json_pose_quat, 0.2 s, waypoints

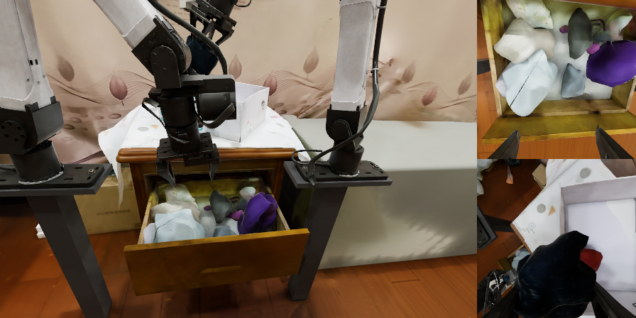R 251 4 489, 12 44 -89, 81 -56 -17, 66. L 6 28 244, 17 -11 -98, 9 -99 12, 75. Camera -410 -2 523, 86 -14 -49, -13 -99 6
{"right": {"position": [0.251, 0.004, 0.489], "rotation": [0.176, -0.868, -0.437, -0.156], "gripper": 0.066}, "left": {"position": [0.006, 0.028, 0.244], "rotation": [0.058, 0.993, 0.051, 0.084], "gripper": 0.075}}

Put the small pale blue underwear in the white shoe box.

{"right": {"position": [0.289, 0.026, 0.480], "rotation": [0.191, -0.829, -0.500, -0.161], "gripper": 0.060}, "left": {"position": [-0.008, -0.008, 0.225], "rotation": [0.042, 0.995, 0.007, 0.086]}}
